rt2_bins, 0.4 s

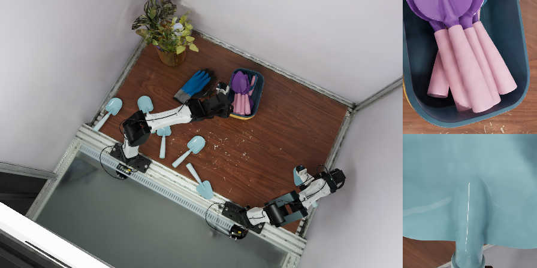R 241 -518 62, -10 -11 -99, 80 -60 -1, 20. L 406 -11 161, 56 -37 -74, 3 -88 47, 42. Camera -36 -100 1482, 20 10 -97, 46 -89 0

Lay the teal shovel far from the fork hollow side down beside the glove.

0 131 163 135 159 139 108 217 100 136 125 86 141 99 139
